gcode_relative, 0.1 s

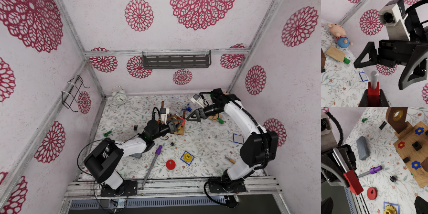R 314 -118 254, 2 83 -56, 61 -45 -65, 98. L 291 -54 252, 43 -90 2, -60 -26 76, 12. Camera -133 65 891, 64 -1 -77, -3 -100 -1

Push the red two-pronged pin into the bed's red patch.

T1 G91 G1 X0.8 Y-6.9 Z-4.3 A0.1 B-3.6 C1.1 S60.4
T2 G91 G1 X2.7 Y-5.4 Z-3.2 A-1.0 B3.8 C1.2 S0.0
